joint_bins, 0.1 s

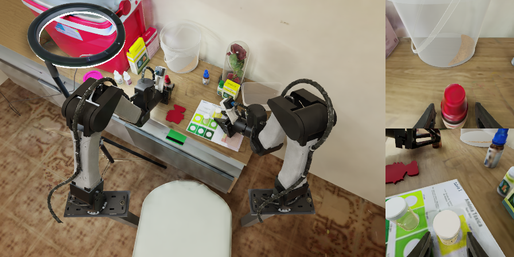R joints 19 110 19 64 -24 -10, 325 -124 14, 63 65 -42, 71 -71 -3, 42. L joints -25 124 51 52 1 0, 474 88 33, 84 -40 -36, -43 -90 0, 47. Camera -147 -20 827, 46 1 -89, -1 -100 -1

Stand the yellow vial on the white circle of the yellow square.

126 114 119 127 128 128 116 128 128 128 128 128 128 125
